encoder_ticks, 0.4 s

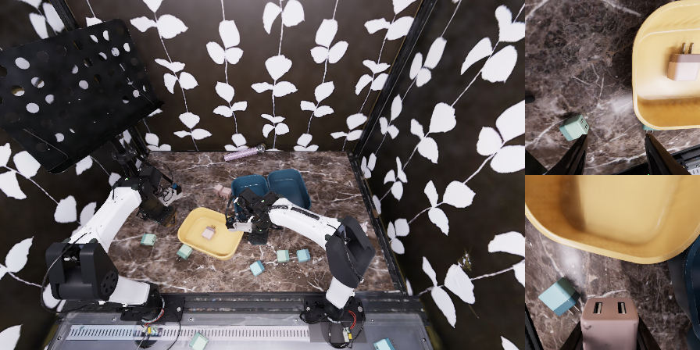R joints 48 98 76 -58 -7 -34, 214 -36 99, 1 20 -98, 99 -13 -2, 41. L joints 1 83 69 -69 3 26, 270 294 128, 10 -5 -99, -44 -90 1, 56. Camera -125 -61 875, 64 0 -77, 0 -100 0
2596,3161,2908,1382,1974,1662,41,2056,2988,2832,1264,2085,2343,56

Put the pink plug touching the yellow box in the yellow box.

2658,3258,3072,1321,2013,1833,28,2056,2988,2832,1264,2085,2343,56
